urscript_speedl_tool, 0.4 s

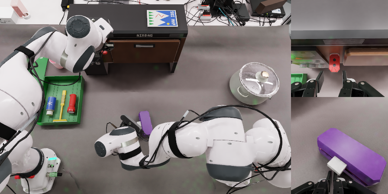R -25 1018 239, 39 80 46, 78 -2 -63, 8. L -191 705 552, -1 89 46, 100 0 3, 40. Camera 1049, 3 92 39, 100 -3 0

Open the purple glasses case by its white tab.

speedl(in_tool([0.077, 0.031, -0.040, -0.01, 0.00, -0.01]), a=5) # right
rq_move(232) # right
speedl(in_tool([0.009, 0.001, 0.031, 0.00, 0.00, 0.00]), a=5) # left
rq_move(139) # left
